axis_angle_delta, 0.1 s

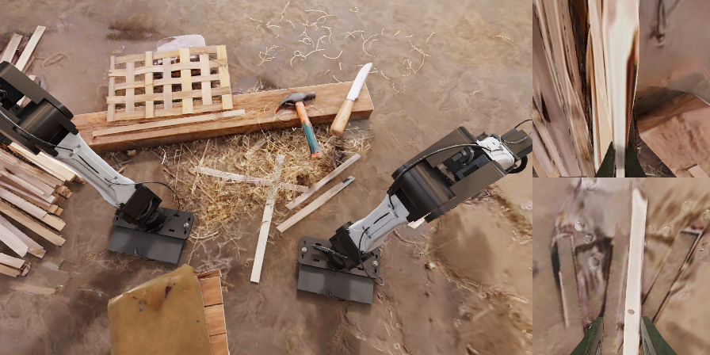R 249 -512 54, 24 -17 -96, -59 -80 -1, 35. L 118 600 100, 1 3 -100, 96 -29 0, 9. Camera -203 -81 872, 41 7 -91, 20 -98 2

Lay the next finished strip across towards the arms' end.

right position: 0.1 -1.2 0.9; rotation: -0.39 -0.56 -0.73 2.5; gripper: 3.6
left position: 0.0 0.0 0.0; gripper: 0.0
